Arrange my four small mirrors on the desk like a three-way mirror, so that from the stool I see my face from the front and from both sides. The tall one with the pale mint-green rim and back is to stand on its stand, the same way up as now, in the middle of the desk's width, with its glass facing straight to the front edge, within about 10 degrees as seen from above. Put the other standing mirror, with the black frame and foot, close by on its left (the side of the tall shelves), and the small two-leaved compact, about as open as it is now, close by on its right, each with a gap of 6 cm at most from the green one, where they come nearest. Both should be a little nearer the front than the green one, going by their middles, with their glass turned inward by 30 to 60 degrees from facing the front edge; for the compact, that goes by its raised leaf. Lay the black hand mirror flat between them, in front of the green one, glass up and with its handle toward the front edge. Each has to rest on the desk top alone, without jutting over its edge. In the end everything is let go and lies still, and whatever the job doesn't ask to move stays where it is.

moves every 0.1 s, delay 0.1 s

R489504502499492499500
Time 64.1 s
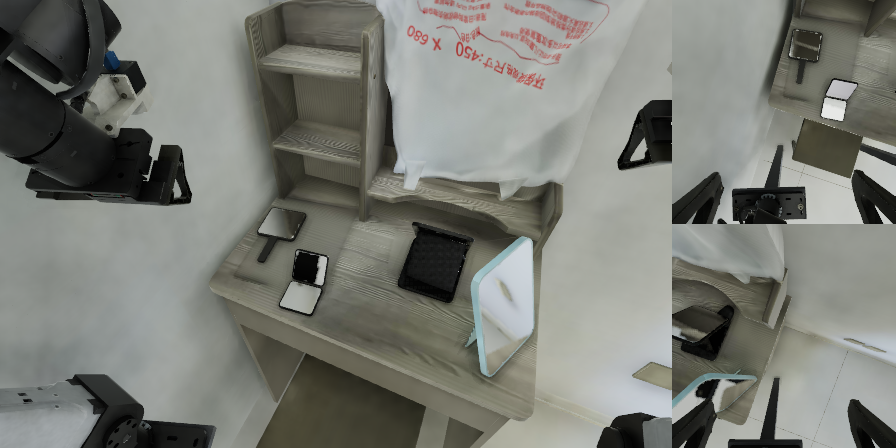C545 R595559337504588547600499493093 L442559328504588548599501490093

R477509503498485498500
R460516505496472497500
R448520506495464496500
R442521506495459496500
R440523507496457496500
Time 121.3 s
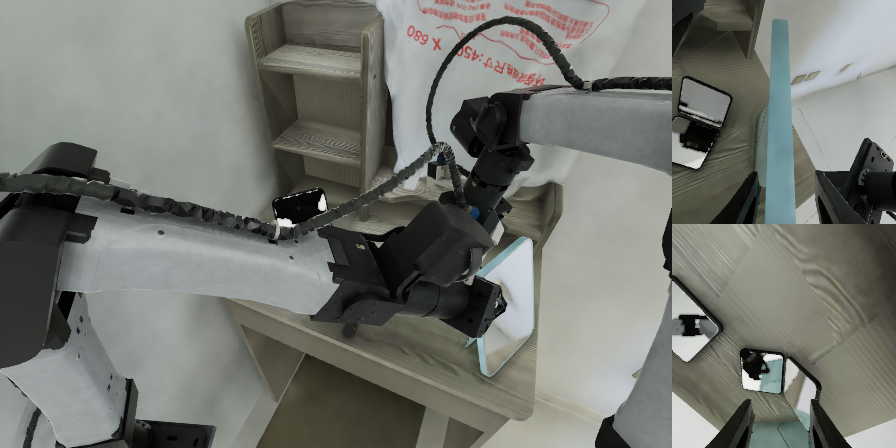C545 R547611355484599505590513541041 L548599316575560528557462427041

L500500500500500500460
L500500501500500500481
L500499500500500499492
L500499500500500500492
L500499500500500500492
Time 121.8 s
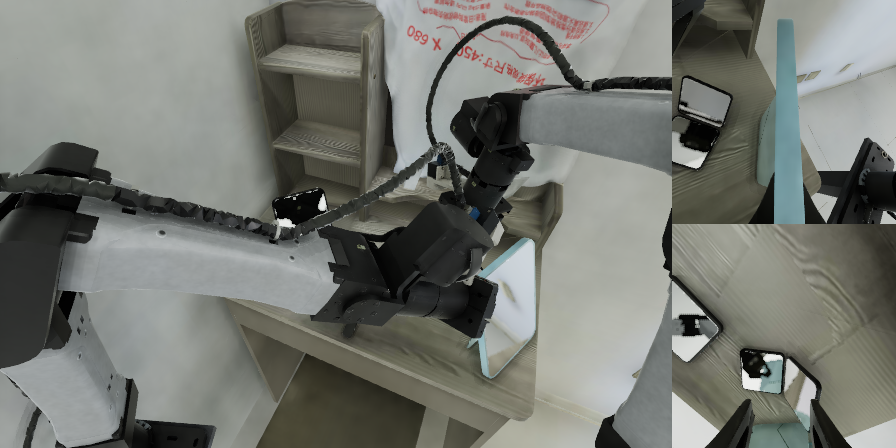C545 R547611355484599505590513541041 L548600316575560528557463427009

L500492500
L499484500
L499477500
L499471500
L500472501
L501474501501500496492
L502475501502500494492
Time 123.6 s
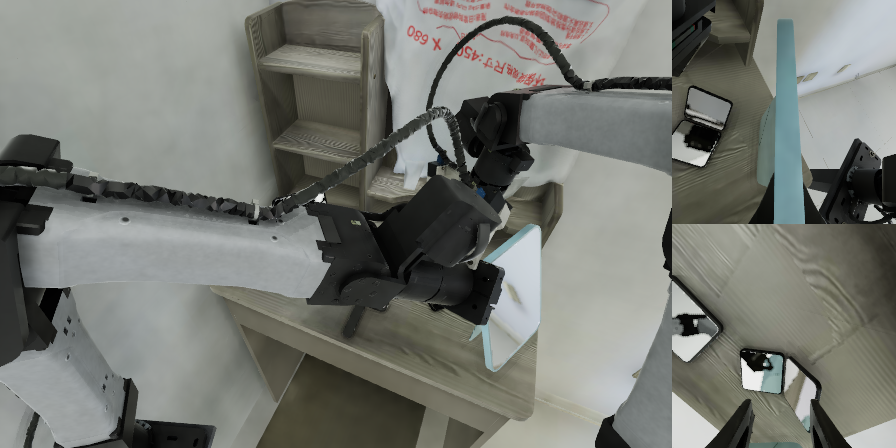C545 R547611355484599505590513541041 L548592316575560528557462427010

L502501501
L501502500
L501502500
L501503500
L500503500
L500503500
L500503500
L495503503500506501492
L490504506501513501492
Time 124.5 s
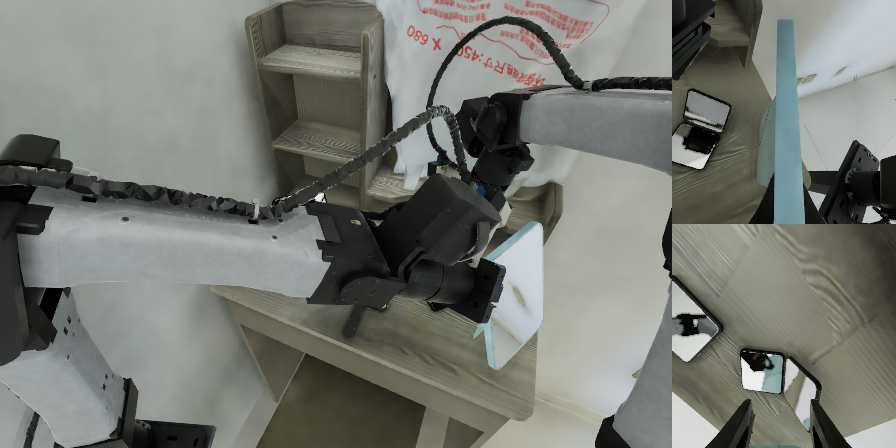C545 R547611355484599505590513541041 L548591316576559527556462426010

L482504510501523501492
L475505509501530501492
L470505504501538502492
L468504497501543502492
L467504490500546503492
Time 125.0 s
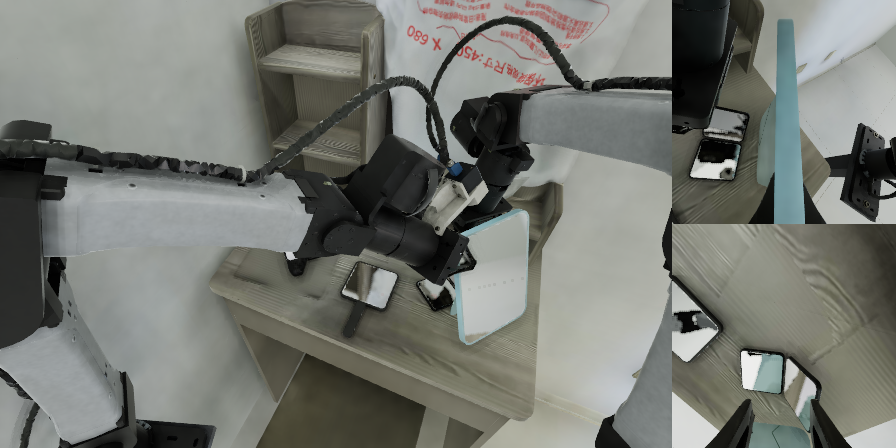C545 R547611355484599505590513541041 L541592327580559510538464415010

L469502487499548502492
L472505486497546502492
L470515483494544504492
L468521478492539506492
L468520474490535507492
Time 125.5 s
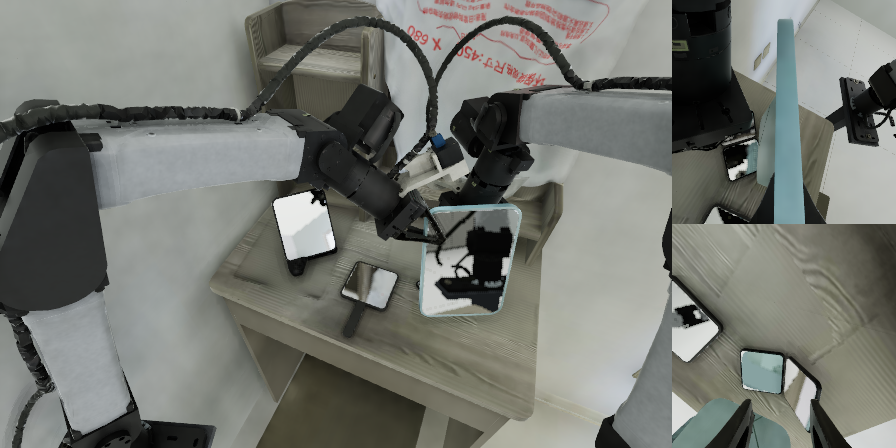C545 R547611355484599505590513541041 L533589335577560479496472404010

L470516472489530506492
L472512473487527505492
L474515473486522505492
L476519473485518505492
L479523471484513505492
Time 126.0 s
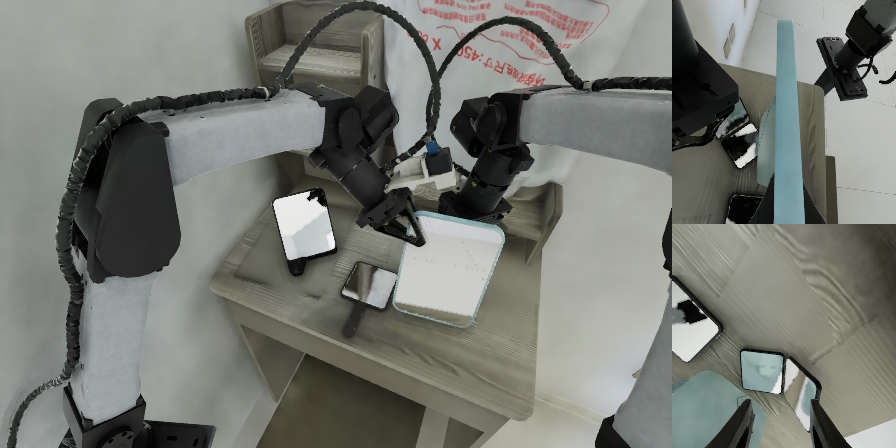C545 R547611355484599505590513541041 L527594337565565460468476409010

L484523470484508505492
L488518471484505504492
L488518472483503504492
L488515473484503504492
L488514474484502505492
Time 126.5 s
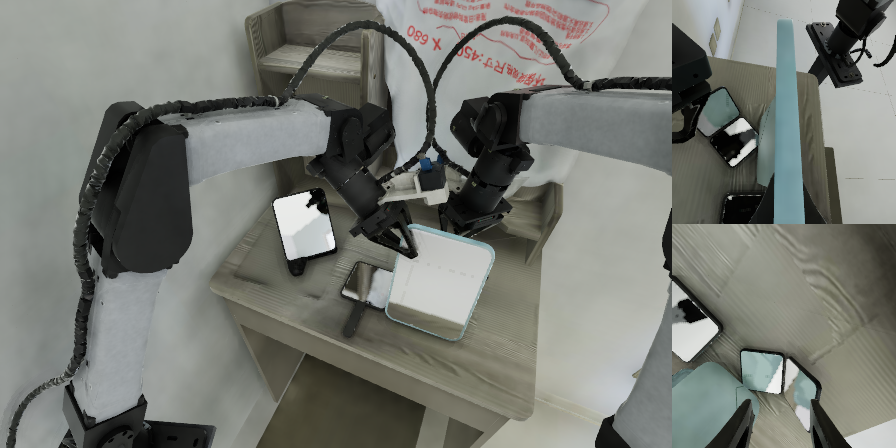C545 R547611355484599505590513541041 L526598336563564456462476411010

L487512474485502507492
L486512475485502508492
L486512475485502508492
L486512475485502508492
L487511477486501508492
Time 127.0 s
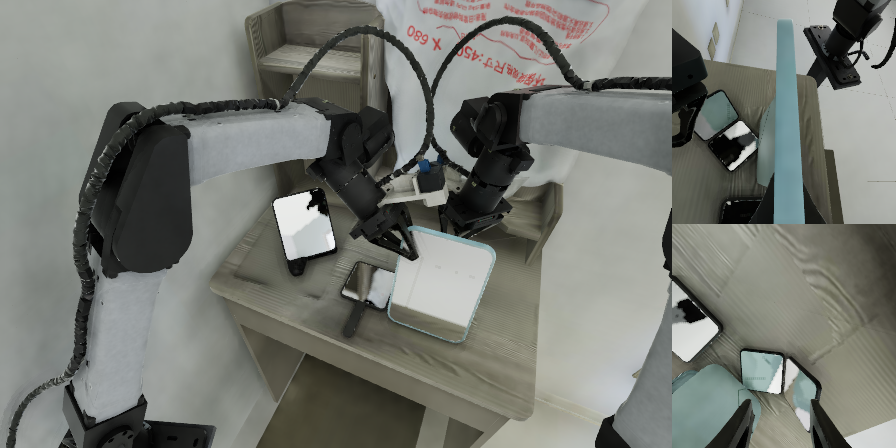C545 R547611355484599505590513541041 L526598335564562455461475411010

L487510480487501508492
L487510483490500509492
L489509487492500509492
L490508490494500508492
L491508491495500508492
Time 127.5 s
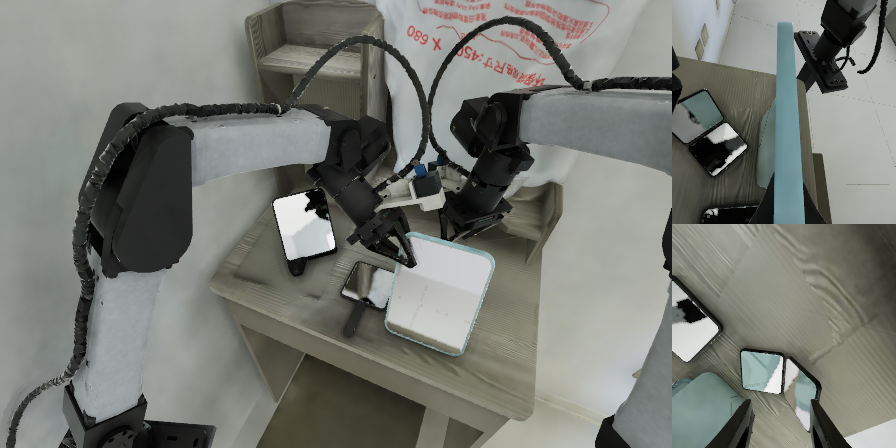C545 R547611355484599505590513541041 L524599332563558449460469414010

L493507493496500507492
L495506495498500505492
L497506497499500504492
L498505499500500503492
L499505500
